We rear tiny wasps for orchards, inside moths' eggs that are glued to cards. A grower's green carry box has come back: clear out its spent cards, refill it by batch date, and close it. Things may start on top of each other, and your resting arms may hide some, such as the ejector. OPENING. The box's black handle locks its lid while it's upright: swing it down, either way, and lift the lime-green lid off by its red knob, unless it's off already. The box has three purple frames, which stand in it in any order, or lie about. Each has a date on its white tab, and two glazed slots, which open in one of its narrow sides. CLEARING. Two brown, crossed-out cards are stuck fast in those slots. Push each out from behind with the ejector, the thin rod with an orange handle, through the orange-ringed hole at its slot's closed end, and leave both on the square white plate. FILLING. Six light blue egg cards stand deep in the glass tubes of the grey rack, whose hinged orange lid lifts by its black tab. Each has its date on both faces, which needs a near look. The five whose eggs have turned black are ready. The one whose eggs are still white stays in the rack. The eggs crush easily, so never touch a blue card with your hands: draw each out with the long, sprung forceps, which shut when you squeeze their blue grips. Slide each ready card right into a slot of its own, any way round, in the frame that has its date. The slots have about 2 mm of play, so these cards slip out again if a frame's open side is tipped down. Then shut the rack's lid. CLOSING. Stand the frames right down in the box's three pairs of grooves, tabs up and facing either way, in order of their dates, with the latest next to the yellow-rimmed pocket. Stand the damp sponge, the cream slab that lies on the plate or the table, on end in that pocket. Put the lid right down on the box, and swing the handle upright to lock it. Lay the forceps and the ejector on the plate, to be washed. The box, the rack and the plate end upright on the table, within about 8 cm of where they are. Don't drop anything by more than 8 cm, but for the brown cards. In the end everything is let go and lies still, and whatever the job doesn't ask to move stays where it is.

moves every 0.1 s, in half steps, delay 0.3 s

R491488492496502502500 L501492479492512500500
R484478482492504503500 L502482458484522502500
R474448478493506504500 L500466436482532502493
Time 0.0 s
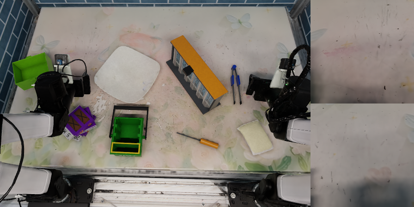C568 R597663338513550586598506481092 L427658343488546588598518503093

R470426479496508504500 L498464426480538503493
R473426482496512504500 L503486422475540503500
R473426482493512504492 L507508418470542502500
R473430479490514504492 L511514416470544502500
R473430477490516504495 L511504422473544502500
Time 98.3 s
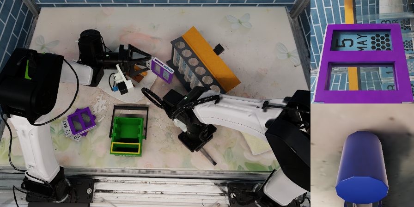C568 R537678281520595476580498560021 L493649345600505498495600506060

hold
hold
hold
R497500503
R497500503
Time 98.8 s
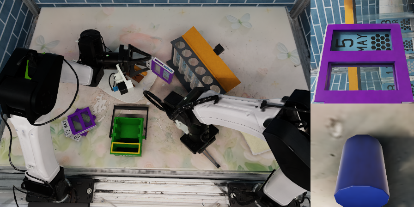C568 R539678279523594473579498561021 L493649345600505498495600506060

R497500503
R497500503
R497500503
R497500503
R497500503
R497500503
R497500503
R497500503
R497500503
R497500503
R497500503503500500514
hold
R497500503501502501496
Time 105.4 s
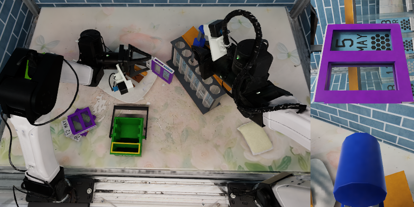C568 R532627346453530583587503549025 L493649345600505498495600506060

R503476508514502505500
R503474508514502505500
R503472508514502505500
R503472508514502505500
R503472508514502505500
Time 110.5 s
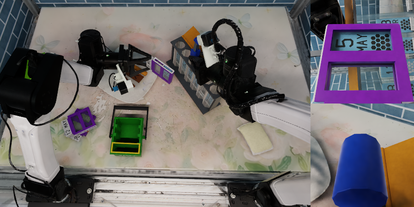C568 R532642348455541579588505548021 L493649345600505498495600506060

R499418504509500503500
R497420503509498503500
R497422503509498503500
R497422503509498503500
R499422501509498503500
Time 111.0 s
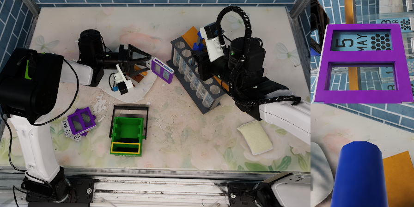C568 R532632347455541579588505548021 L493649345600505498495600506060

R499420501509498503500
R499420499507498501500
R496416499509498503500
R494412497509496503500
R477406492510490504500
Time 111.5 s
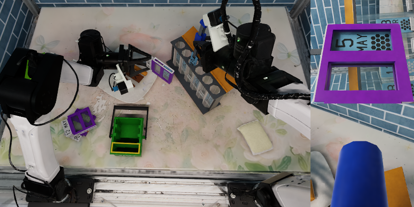C568 R532622348455542579588505548021 L493649345600505498495600506060

R459398488511482505500
R449404484514478505500
R442416480514476505500
R440436479511474505500
R440446481511474505500
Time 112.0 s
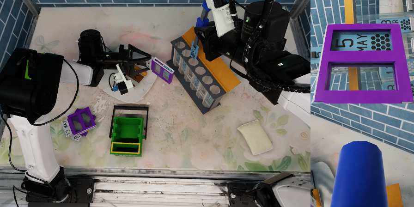C568 R529607348451539578586505551021 L493649345600505498495600506060

R442452486511476505500
R443458490511476505500
R442466488510476504500
R442468488511476505500
R435470487511474505500
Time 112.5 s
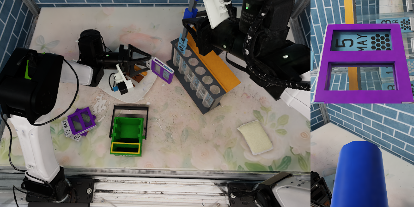C568 R520599345440535572578505562021 L493649345600505498495600506060

R432472487513474507500
R438480490516476507500
R446486493516480507500
R460494498517486508500
R472502503516490507500
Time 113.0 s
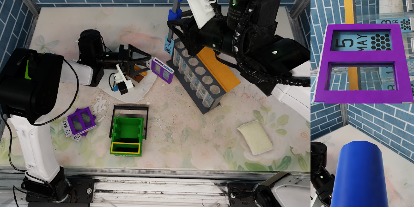C568 R510598342431535564569506572021 L493649345600505498495600506060

R479508505513492507500
R483514503510494504500
R484514502509494505500
R487514502507496504500
R486514500507496504500
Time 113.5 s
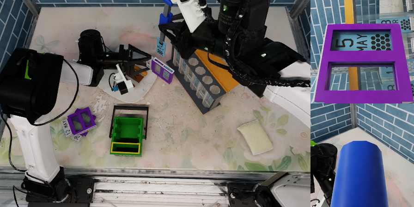C568 R506600341428532562566505575021 L493649345600505498495600506060

R487514502507496504500
R487516502507496504500
R487510502507496504500
R487504502507496504500
R487498502507496504500
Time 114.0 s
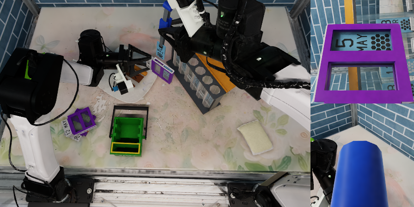C568 R506603341428532561566505575021 L493649345600505498495600506060

R487498502507496504500
R487498502507496504500
R487498502507496504500
R489500500506496503500
R492498500506496503500
R494496500
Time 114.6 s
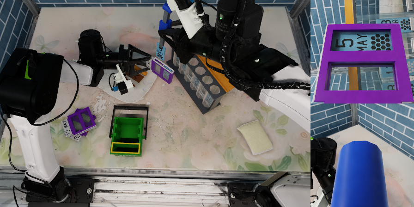C568 R506604341428532561566505575021 L493649345600505498495600506060

R497494500
hold
hold
hold
hold
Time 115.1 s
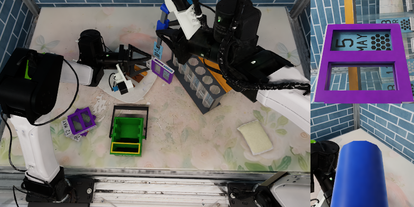C568 R505603341426529561564503577021 L493649345600505498495600506060

R503506497
R506508494496500499500
R508508491
R510502490
R511500491
R510494493
R508488494
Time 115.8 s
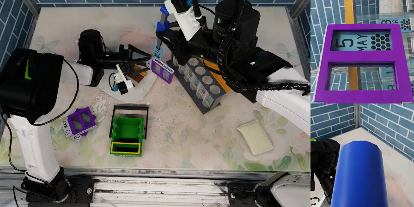C568 R505605341426530560564504577021 L493649345600505498495600506060

R510486496
R510486496
R510486496
R508486494
R507488493
R504494496
hold
R500506500
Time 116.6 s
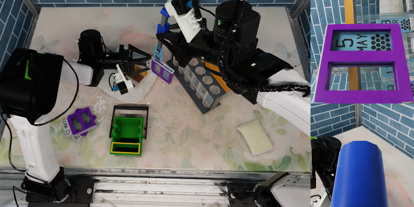C568 R505605340426530560564504577021 L493649345600505498495600506060

R501504501
R501504501
R500502503
hold
hold
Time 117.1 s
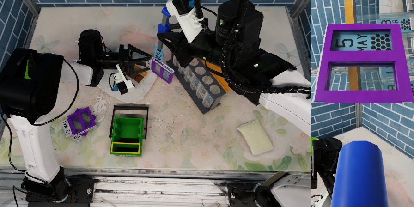C568 R505604339426530560564504577021 L493649345600505498495600506060

hold
R503500503501502499500
R503500503
R503500503
R503500503
R503500503
R503500503
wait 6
R499506501497500500500
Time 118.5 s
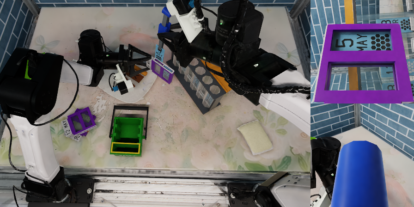C568 R506604340426530561564503577021 L493649345600505498495600506060

R497512503496500499500
R496518507
R495522509494500497500
R493528510493500496500
R492532511493500496500
R492530511494500497500
R492526511
R493526510
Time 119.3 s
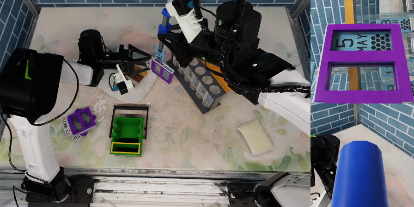C568 R506607340427533560565504576021 L493649345600505498495600506060

R493530510501500501500
R492536509
R493540507
R492540509503500503500
R493534507504500504500
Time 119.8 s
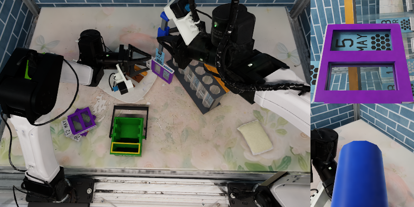C568 R505611341427534560565505576021 L493649345600505498495600506060

R493526507504500504500
R493520507
R493518507
R493522504501498501500
R493526504
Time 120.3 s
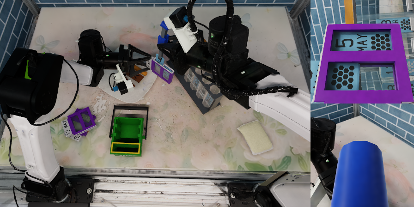C568 R505617341427533560565504576021 L493649345600505498495600506060

R494528503
R494524503
R494518503
R494514503
R494514503
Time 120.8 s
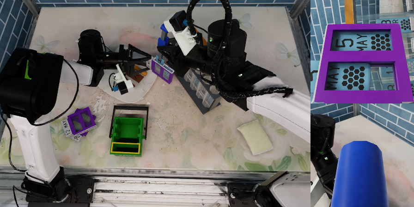C568 R505619341427533560565504576021 L493649345600505498495600506060

R493514504
R494510503
R496504502
hold
R497496500
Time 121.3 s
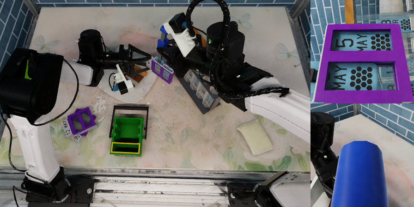C568 R505621341427533560565504576021 L493649345600505498495600506060

R499496499
R499496499
hold
hold
R500498500499500499504
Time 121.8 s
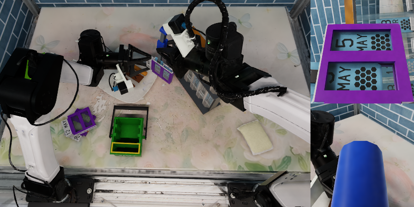C568 R505621341427533560564504576021 L493649345600505498495600506060

hold
hold
hold
hold
hold
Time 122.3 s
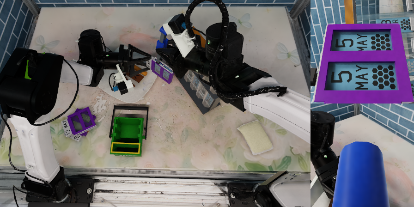C568 R505621341427533560564504577025 L493649345600505498495600506060

hold
hold
R499496501
R499496501
R501486499497500500500
R504476496496500499500
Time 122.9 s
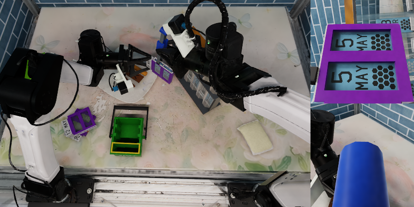C568 R505622341427534559564504577025 L493649345600505498495600506060

R506458494
R505442491
R511428491501502501500
R514420491506504503500
R535440484507510504500
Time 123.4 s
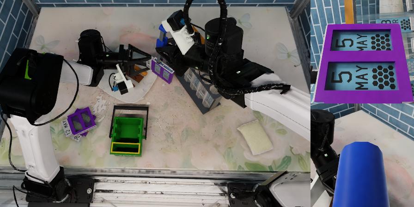C568 R505619341428537558564506576025 L493649345600505498495600506060

R555466478507516504500
R574494469504522501500 L494492489499500501490
R586520463501524501500 L487484479496500504490
R588532463500526500500 L481476468494500506490
R587532464500526500500 L478458457496498504490
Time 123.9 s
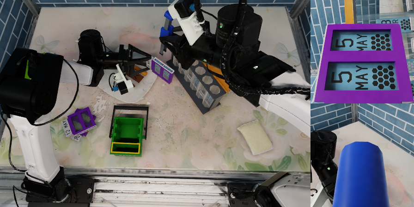C568 R510607338430532563568503574025 L493649345600505498495600506060

R586526463500526503500 L472450451497496506490
R584526461500524503500 L469450448494496506490
R562522473500520503500 L477468464494496506490
R562528473497518503500 L482476469493494507490
R566534469496520502500 L488484469489490512490
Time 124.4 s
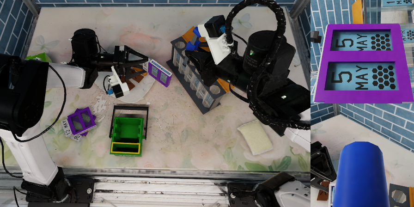C568 R527611330439532573577501564025 L490641337600508499492600505060

R581542462496522502500 L489480465488488513490
R577538460499522504500 L503470462486480523490
R573536465502522504500 L519472460485476530490
R549546478499516504500 L539490454481472540490
R531552488499510504500 L550510451478470549490
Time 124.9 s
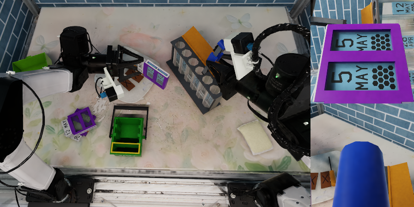C568 R541613324448529580584500555025 L488632332599513504487599502060

R515566495494506503500 L547528454478470554490
R510570498494504503500 L539532460483470556490
R506546500 L525526463490472557490
R503522503502504504500 L513522460496472557490
R502506504504504504500 L501518456500474555490
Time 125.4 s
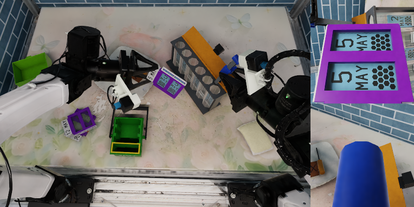C568 R547623320453532582587500549025 L499628319591538513462592492060

R502504504503504506500 L491514455503476555490
R504506504502504504500 L478508457508478555490
R504508501 L469504460511482555490
R503510500 L458498460515484553490
R501508501 L451496461518486553490
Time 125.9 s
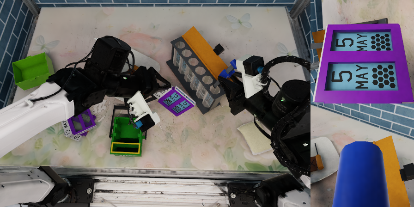C568 R547625320453531583587500549025 L504631307572567519434574487060

L444490466522488552490
L440486470525490552490
L434480479529490550490
L430476483532492547490
L426474487535494547490
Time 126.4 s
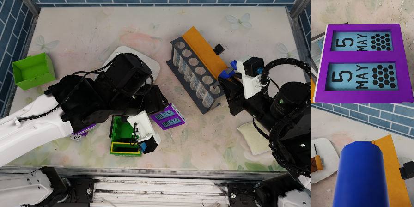C568 R547626320454530583588502548025 L499631296547584528414551492060

L422470492535496547490
L424466496536498546490
L421464499538500547490
L424464499538502544490
L425464497538502544490
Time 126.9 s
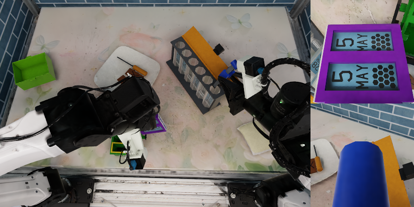C568 R547625320454530583588502548025 L489628290524587542404527499060

L441474501533502535490
L455484504529502528490
L470502508522500518490
L479518508516500512490
L483524509512498511490
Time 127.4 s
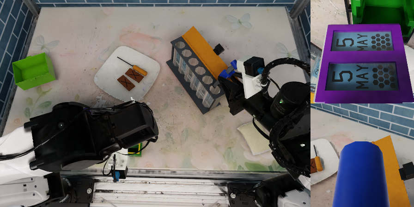C568 R547626320454530583588502548025 L480624287510583555401508507060

L489520512510498507490
L492512511511498505490
L490514510510498507490
L487514510510498507490
L486514509510498507490
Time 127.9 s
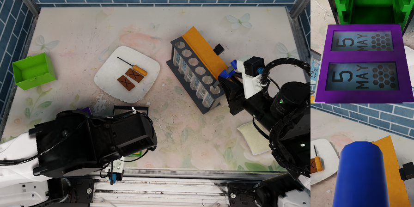C568 R547626320454530583588502548025 L479629286507582557400504508060

L486510509510498507490
L489502509510498507490
L490498510510498507490
L490496510510498507490
L490496510510498507490
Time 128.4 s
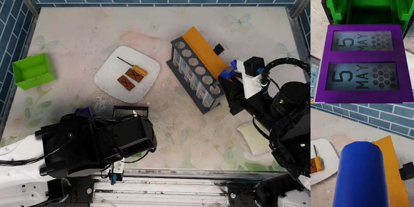C568 R547626320454530583588502548025 L478632286507582557400503508060

L490498510510498507490
L490498507509498505490
L492500506504498504490
L494502503
L496502502
L497502500
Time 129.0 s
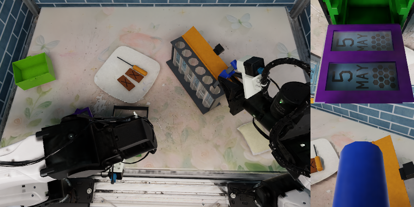C568 R548626320454530583588502548025 L477631287505580560400501507060

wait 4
L497506500
L496512499501502501490
L497510500
L500504500
L507500504
